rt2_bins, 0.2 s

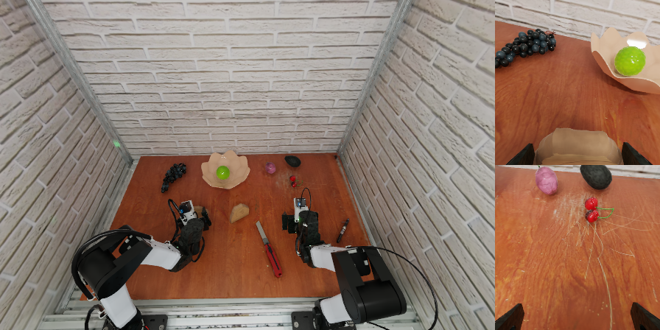R 369 -271 72, 87 -1 -48, 3 -100 6, 91. L 381 149 80, 95 11 -30, 17 -97 17, 70. Camera -74 -63 870, 67 -1 -74, -2 -100 -1

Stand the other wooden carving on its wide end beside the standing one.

0 128 128 128 128 128 128 0 128 128 128 128 128 128 175
